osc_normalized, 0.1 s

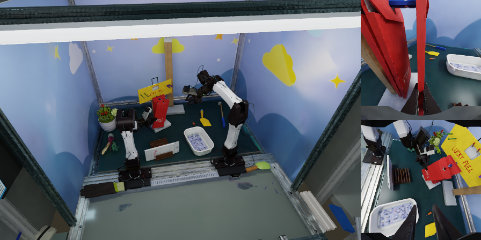R 280 -73 331, 20 70 -69, 96 0 28, 33. L 373 146 146, 44 -88 -16, -89 -45 0, 9. Camera -795 143 1051, 77 -12 -62, -15 -99 0

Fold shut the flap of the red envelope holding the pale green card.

[0.000, 0.000, 0.000, 0.000, 0.000, 0.000, 0.28, 0.015, 0.001, 0.008, -0.008, -0.016, -0.011, 1.00]
